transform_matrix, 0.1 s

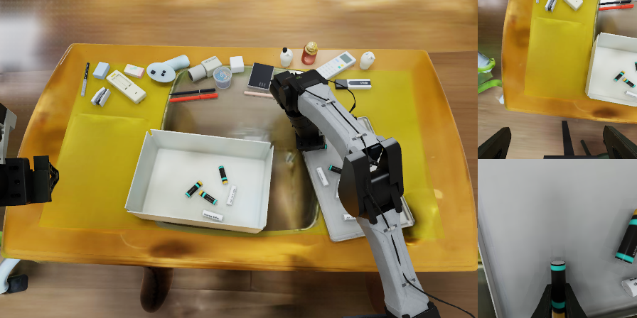R 455 -210 19, -3 -40 -92, -100 7 0, 13. L 272 355 307, 47 1 -88, 0 -100 -1, 92. Camera 36 21 818, 44 -3 -90, -6 -100 0
right matrix: -0.065 -0.997 -0.033 0.455 -0.913 0.073 -0.402 -0.210 0.403 0.005 -0.915 0.019; gripper: 0.013
left matrix: 0.883 0.000 0.470 0.272 -0.006 -1.000 0.012 0.355 0.470 -0.014 -0.882 0.307; gripper: 0.092

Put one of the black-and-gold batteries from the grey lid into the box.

right matrix: -0.067 -0.997 -0.028 0.456 -0.914 0.073 -0.400 -0.210 0.401 -0.001 -0.916 0.022; gripper: 0.002
left matrix: 0.882 0.000 0.471 0.272 -0.006 -1.000 0.012 0.354 0.471 -0.014 -0.882 0.307
